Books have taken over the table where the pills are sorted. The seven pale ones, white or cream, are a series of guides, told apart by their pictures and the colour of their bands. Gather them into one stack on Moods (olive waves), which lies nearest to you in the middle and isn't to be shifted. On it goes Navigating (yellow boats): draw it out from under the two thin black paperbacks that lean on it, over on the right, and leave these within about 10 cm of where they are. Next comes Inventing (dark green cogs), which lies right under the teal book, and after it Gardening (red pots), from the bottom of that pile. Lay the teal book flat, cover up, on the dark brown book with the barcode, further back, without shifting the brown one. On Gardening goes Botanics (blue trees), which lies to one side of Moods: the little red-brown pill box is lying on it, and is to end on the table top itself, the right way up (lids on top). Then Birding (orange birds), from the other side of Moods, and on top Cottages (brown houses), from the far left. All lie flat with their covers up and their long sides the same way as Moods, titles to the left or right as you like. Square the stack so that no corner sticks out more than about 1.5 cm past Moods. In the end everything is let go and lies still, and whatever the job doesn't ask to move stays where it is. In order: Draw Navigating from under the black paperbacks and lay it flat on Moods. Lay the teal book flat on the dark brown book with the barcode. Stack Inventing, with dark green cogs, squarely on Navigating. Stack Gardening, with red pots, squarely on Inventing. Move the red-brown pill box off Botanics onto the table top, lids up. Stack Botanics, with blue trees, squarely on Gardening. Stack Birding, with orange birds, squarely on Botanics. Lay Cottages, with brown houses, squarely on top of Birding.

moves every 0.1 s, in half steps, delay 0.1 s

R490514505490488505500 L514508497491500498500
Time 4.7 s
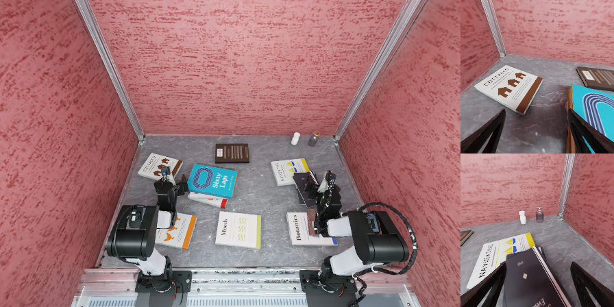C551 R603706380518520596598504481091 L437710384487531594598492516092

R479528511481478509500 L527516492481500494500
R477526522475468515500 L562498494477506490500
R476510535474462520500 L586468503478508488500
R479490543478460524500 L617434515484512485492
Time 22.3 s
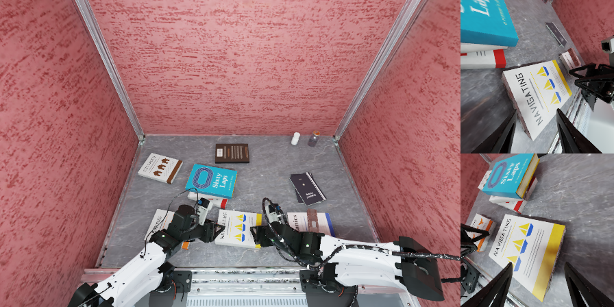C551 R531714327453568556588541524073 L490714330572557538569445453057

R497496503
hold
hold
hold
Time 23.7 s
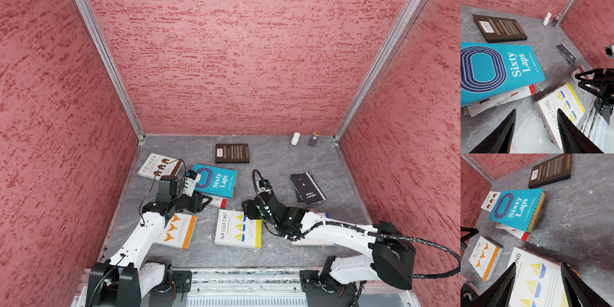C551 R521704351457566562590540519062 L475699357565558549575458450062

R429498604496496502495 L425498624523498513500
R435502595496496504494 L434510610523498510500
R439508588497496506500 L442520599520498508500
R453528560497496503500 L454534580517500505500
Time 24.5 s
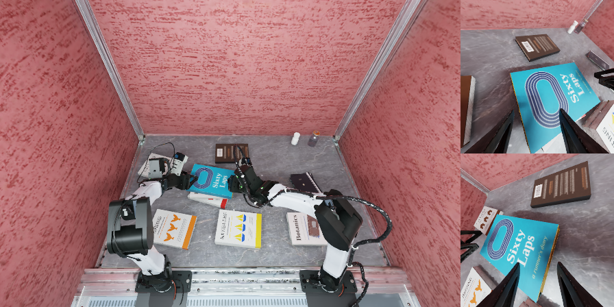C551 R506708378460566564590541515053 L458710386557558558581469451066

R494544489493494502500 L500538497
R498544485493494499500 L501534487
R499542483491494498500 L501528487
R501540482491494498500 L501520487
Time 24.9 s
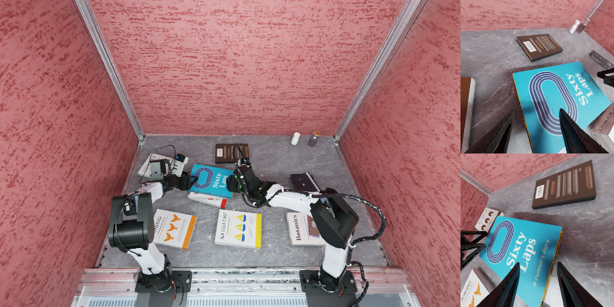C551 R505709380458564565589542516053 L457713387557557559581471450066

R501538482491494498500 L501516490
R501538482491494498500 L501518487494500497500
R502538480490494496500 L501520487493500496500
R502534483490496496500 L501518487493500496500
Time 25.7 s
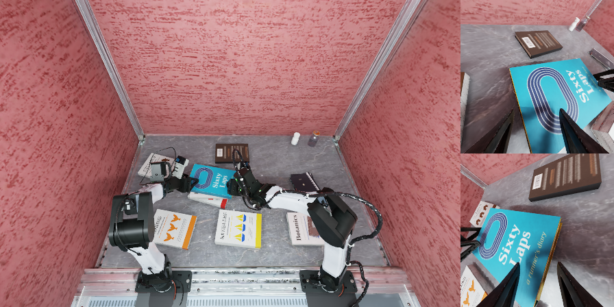C551 R505714378458567561589542516053 L458715386558557558581469450066

hold
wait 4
R497504500500502500500 L499504501501500501500
R496508499 L499508504
R489514500 L504510504
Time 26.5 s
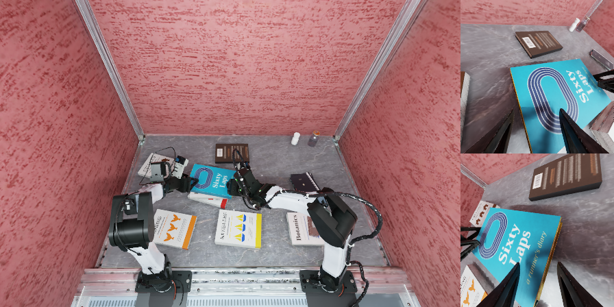C551 R505714377458567561589542517053 L458715386558557558581468450066

R483518504 L511514502501498501500
R475516504 L520512499
R471508508 L525512496
R453494503503498511500 L538508488500508497500
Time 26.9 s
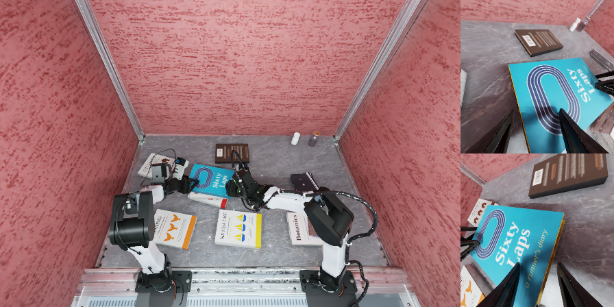C551 R503717377457567561589541517053 L459717385559556558581467451066

R442480498507492520500 L547506478495516493500
R423460492508484529500 L562504462491524486500
R399440486513476539500 L580502448488534481500
R399428483513474536504 L578498447488532481508
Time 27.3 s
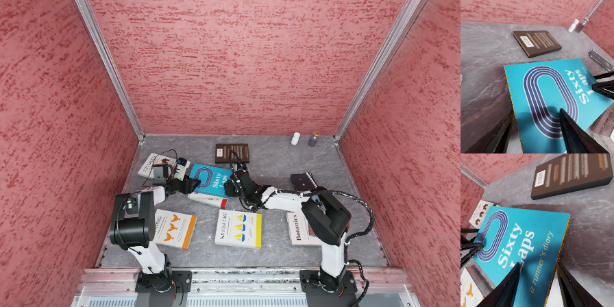C551 R502717378457566562589542517053 L460717385559556559580467450067

R400416482511474535500 L578496447486530479508
R401388501517468537508 L589474473491526481509
R400360523523462540506 L599452499496524480505
R413358553523456537511 L619440533501520482510
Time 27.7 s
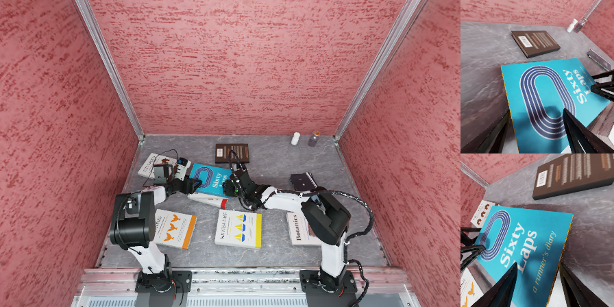C551 R501716378457566561589542518061 L461717386559556558580466450079

R421358577524450536508 L633430562505518483508
R433368593526448534500 L638428586509516484500
R440378597524444533500 L636428597511514485500
R442390596523442532500 L639430603512512484500
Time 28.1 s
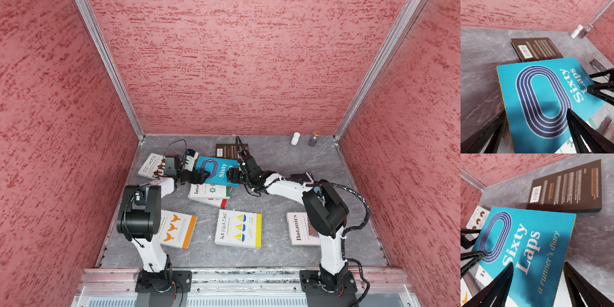C551 R509713397455568558589540522071 L471714400556557560583465456088

R443400594520440529500 L642432606514510485500
R443406592518440528500 L646430607514510485500
R444410590517442526500 L650426608516510485500
R438416582520446529500 L649426601522514485500
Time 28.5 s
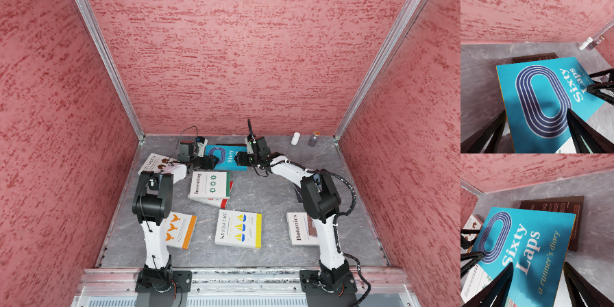C551 R518713419452569554587540528071 L480714420551558564586465463088

R431422572521448530500 L648428590525516485500
R411448532521452530500 L628456553526520486500
R394470500520456529500 L610478522525524488500
R381470470515460528500 L598480497522526488500
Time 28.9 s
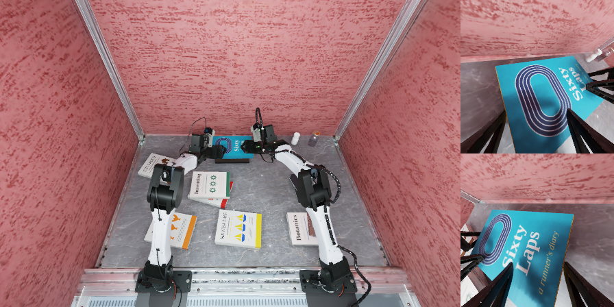C551 R525715434449567554586540532071 L486716432549556566587465465088

R378458467517460529500 L593468496525528488500
R384460461513462528500 L590468488518526489500
R391468457507464525500 L587476482511526491500
R415474468504474520500 L559484489508516497500
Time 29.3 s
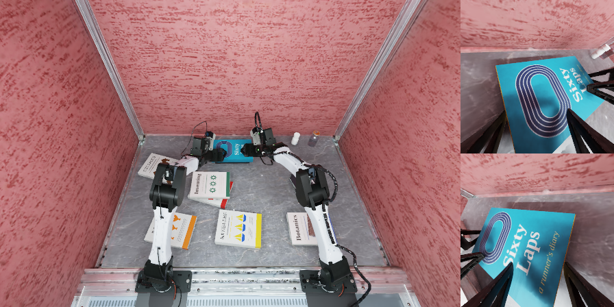C551 R525721433449569552586540532071 L487722432549557566587465466088

R443482480503482514500 L534490499507508501500
R470486491502490510500 L506494505507500504500
R496492502502496504500 L479498514506492508500
R507486498 L471492511505492510500
R517480496499496504500 L464486507503494508500
R513456495500496506500 L468462508505494507500
R510428501503498506500 L472438510507494507500
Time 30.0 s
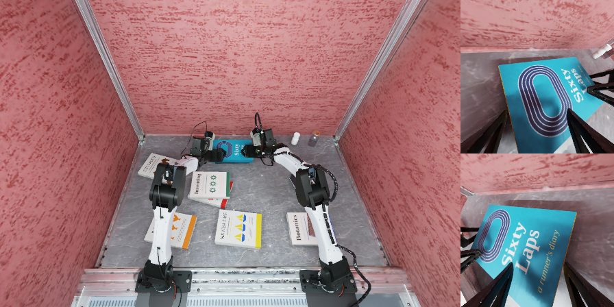C551 R525722433449569551586540532071 L485722432548558566588465467088

R504428498504498504500 L486436509509496505500
R497424500506498505500 L496430510512498505500
R493426502509496505500 L499428513514498505500
R494426503509496505500 L499430516514498505500
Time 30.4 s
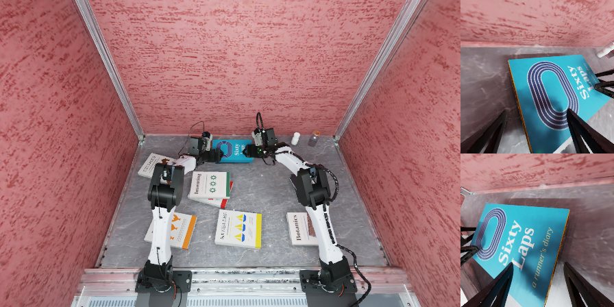C551 R527722432450571549586540531071 L482723431546561564588465469088

R493426505510496507500 L499430516516498504500
R493428505510498507500 L501430517516498504500
R494436503510498507500 L501436517516498504500
R496450504507500504500 L501454514511498502500
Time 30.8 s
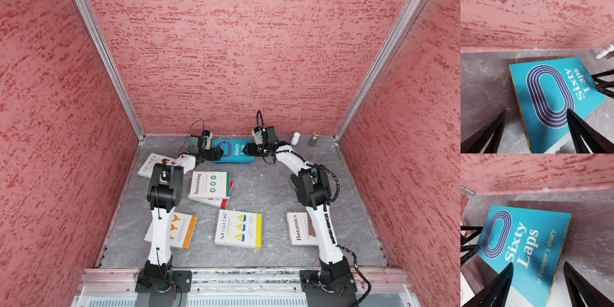C551 R527718432448569550585541532071 L482718432546559566589466468088

R497476503 L500484506
L500510500
R503520497 L500518497
R503520497 L500518497
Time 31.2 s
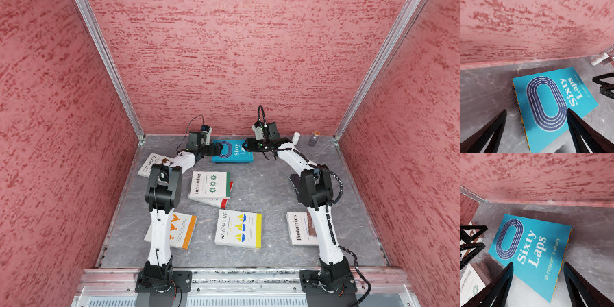C551 R526711433447566553585541535071 L482712434545556570589469468088

R503520497 L501518496
R501518499 L501516496
R501518499 L500516497
R501518499 L500516497
R501516499 L500516497
R501516499 L500516497
R501516499 L500514497
R502506489490502499500 L495514476486502501500
R505496477484502496500 L491512454475504501500
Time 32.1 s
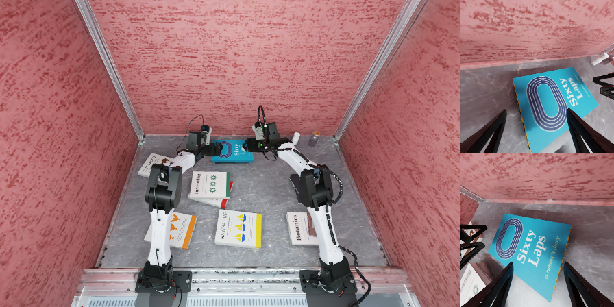C551 R526711433447567552585541534071 L481713433544557569589469468088

R486486438473506497492 L475500412456508500487
R466466409464508497492 L462476378446510497487
R444456372459508498486 L438454346440510494480
R424448340453506498490 L422446325436508493486
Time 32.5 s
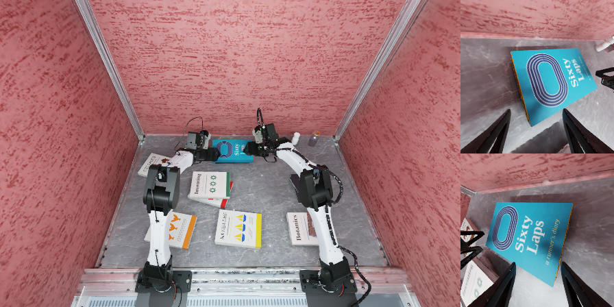C551 R525714425450575542587544524062 L478716422545571555589464473073

R419452331455506499486 L418462317432508492479
R425466333453508498491 L423482312429510492486
R439490357459508498489 L433504327435510491482
R447504378464508497493 L441512345440508491489
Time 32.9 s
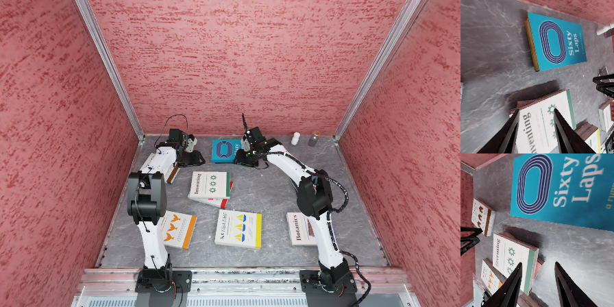C551 R508708398450583523586549513043 L462710399546583530589456486044

R459524406476506497494 L457528384457506491490
R464532427486504501500 L471538416473504491495
R477534457494502500500 L491544445483504492500
R482528484 L503542467491502492500
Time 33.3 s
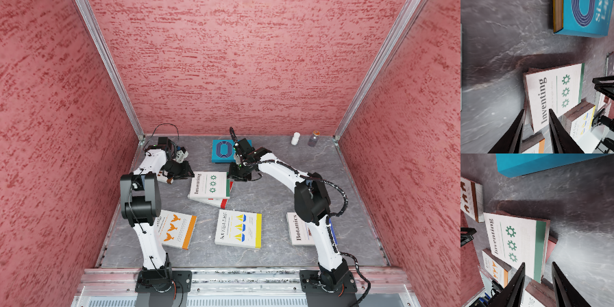C551 R503718383453588510589546505038 L454718385547587514588453494035

R489512500507500504500 L509528484495502493500
R493512502506500503500 L509528484495500493500
R497502503 L511518485494500492500
R496494504 L509514484494500492500
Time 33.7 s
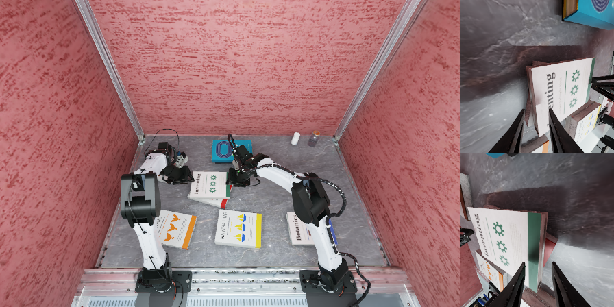C551 R502722382453588511588547505038 L455721384547587514588453494035

R496492502 L509508487494500492500
R496492502 L511506485493500493500
R497492500 L509506484493500493500
R497494500 L509506484491500492500
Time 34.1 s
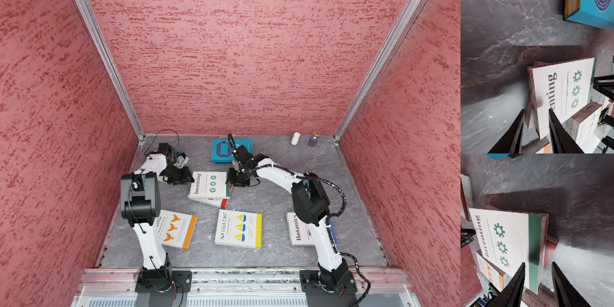C551 R502722382452587511588547505038 L455721385548587514588453494035

R499494499 L508506486493500493500
R499494499 L507504487494500495500
R499492499 L504504490494500497500
R499490501 L501502493
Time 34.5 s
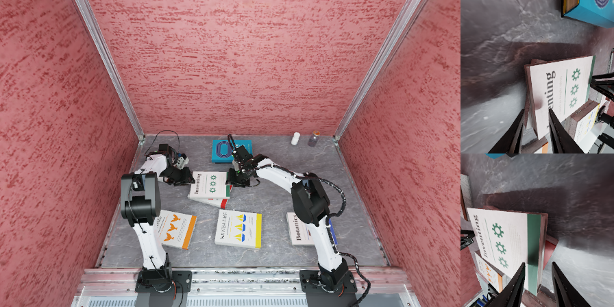C551 R502723382453587512588547505038 L456722383550586513587451494035

R499488501
R500490503
R499490501
R499494501
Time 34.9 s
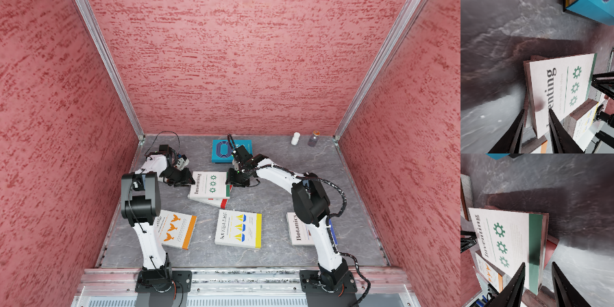C551 R502722382453587512588547505038 L456722382550586511586450495035

L499498504
L499498504
L499498504
L499498504
L499498504
L500498503
R496504502 L499500507
R490506502 L500504511503498500500
R483512501 L506508511
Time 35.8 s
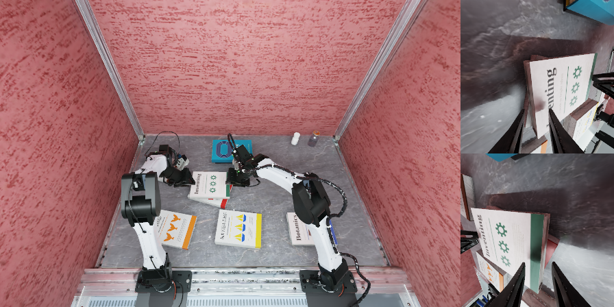C551 R502721382452587512588547506038 L456723382550586511586450495035

R477516501 L515510511
R472520504 L521510506
R469522507 L526512502
R459520506500498508500 L536510493500504494500
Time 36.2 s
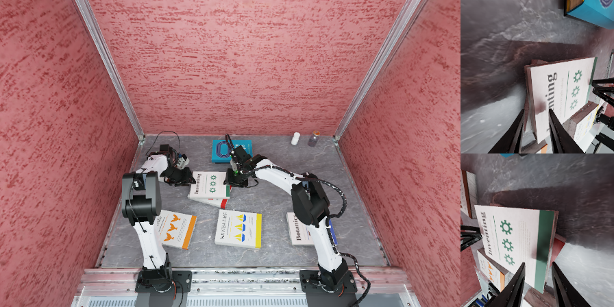C551 R499720381452587513587548508038 L457723384550586512586450496035

R449518502501492514500 L543506485498508487500
R433508496502488521500 L550496484498510482500
R413494491504482531500 L566490479497512473500
R413486491504482531504 L565484476495512473500
R415476490504484528500 L567480474495510473500
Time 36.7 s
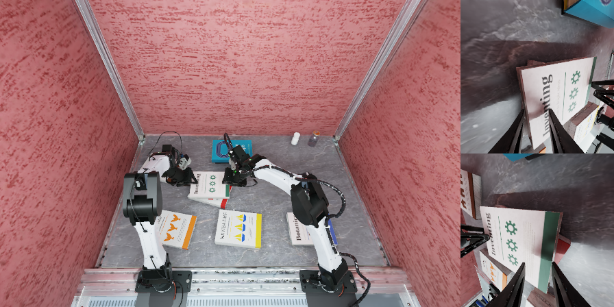C551 R498719382451586514587548508038 L458724384550586512586450495035

R418446479504484531507 L578452466495510473508
R422418469506486532505 L587424455494512471508
R434390450506488532509 L599396436495512473510
R446362434506490532507 L604372422497512473506
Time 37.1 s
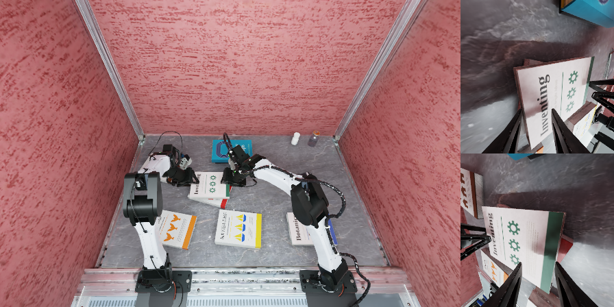C551 R497718381451586513587548508048 L460722383551585511586449497044

R461348418513490536500 L615364407503514473500
R472354409516492539500 L619378397506514473500
R481390393513494539500 L628414387505514474500
R484420393512494541500 L630440385505514474500
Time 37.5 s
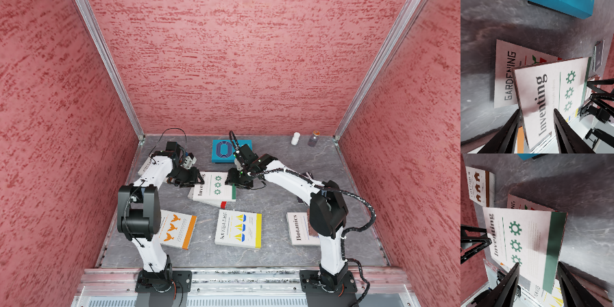C551 R505704369451586516587548505054 L469708372552585511586449494049

R487442393512496541500 L627456386505512474500
R487448399512496541500 L624456391509512473500
R487444404513498542500 L624452400513512471500
R489442408515498543500 L626446407517512470500
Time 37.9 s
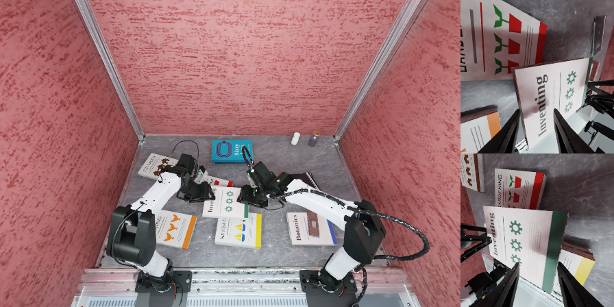C551 R517703347453587516588548501054 L481707352551586506586449492049

R476450426518498546500 L621456424520514467500
R462458444519496547500 L616466438522516464500
R437484480518492546500 L594492472518514465500
R421500509517490543500 L576510497517514467500
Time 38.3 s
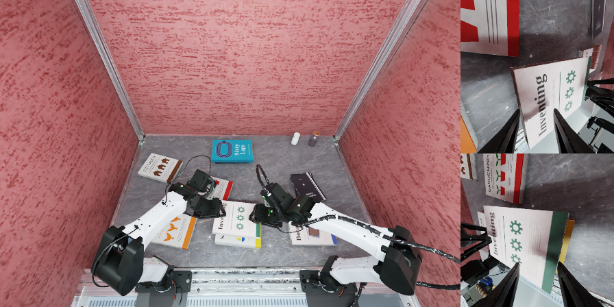C551 R528705330452586518587549499054 L492709336551586504585449487049

R412494528516490542500 L563504514517512467500
R413484529514490540500 L559496516517512467500
R419470526514490538500 L554478512517512470500
R425462523513490536500 L551466509516512471500
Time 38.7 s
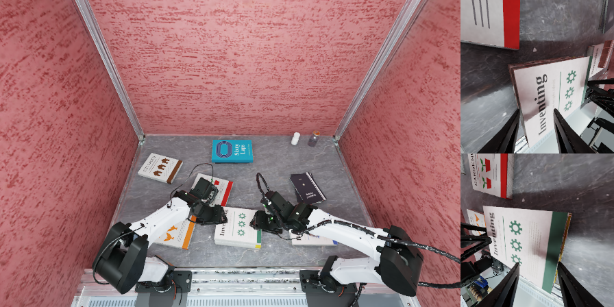C551 R528713329452586518587549499054 L493717335551586503586450488049

R444476517507494525500 L539472508513508480500
R464496513503496514500 L524482509512504487500
R486510506499498504500 L509490505508502494500
R507526498495500493500 L492500503507500501500
R521520495494500492500 L480492501506500503500
R535512491494500492500 L469486499503502503500
R528488493494500495500 L473462503507500501500
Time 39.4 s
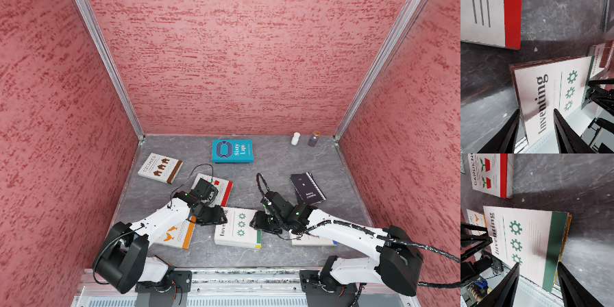C551 R529713329452586518587549499054 L492717334551586503586450488049

R520466496496502499500 L486438512510500498500
R510476495494500497500 L499442513513502495500
R503486500 L500458511511502497500
R503500500494500497500 L497484500507500498500
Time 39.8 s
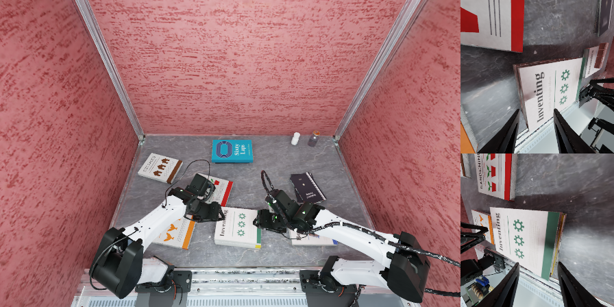C551 R531708329452585519587549499054 L490711336551586505586450487049

R504506498494500495500 L496490499
R501506499496500496500 L499490501507500498500
R501506499494500497500 L497490503507500498500
R500504500 L497492503
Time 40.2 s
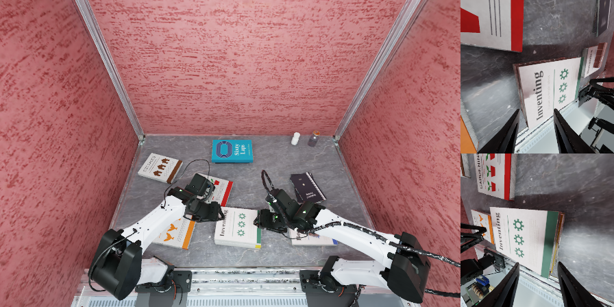C551 R532708328453586518588548499054 L490710336551586506586450487049

R499504501
R499504501
R499504499 L499504501
hold
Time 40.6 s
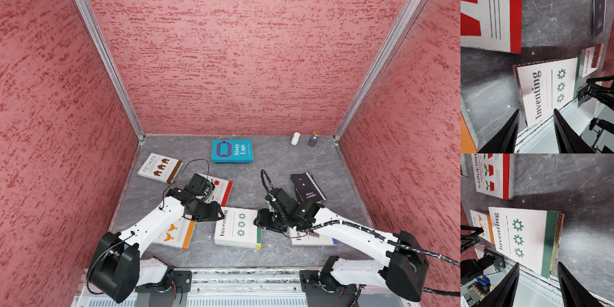C551 R532708329453587517588548498054 L490709336552585507585449486049

hold
hold
hold
hold
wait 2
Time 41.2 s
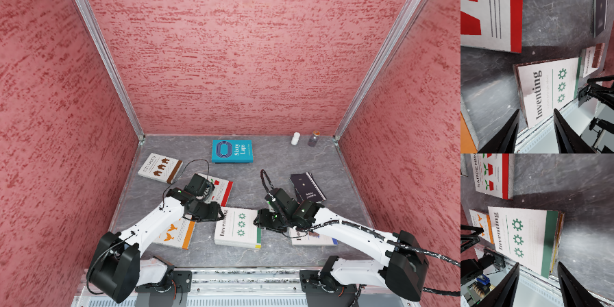C551 R532708328453587517588548498054 L490710336551585507585450486049

hold
hold
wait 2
R495492509 L493500507500508500500
R488482516496502499500 L484500515500514500500
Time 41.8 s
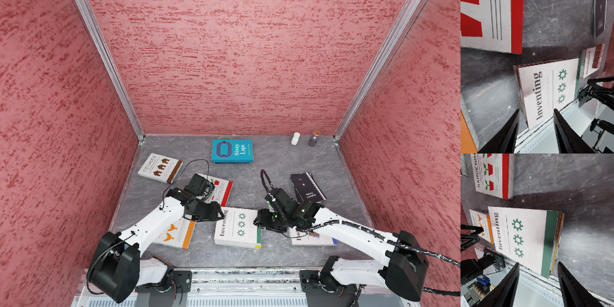C551 R532708329453587517588548498054 L489710336551586508585450485049

R465458544494504503500 L468502538500518500500
R448440569495508509500 L460500556497522500500
R426442601495512514500 L450496581497524497500
R414454617494516519500 L440496595496526496500
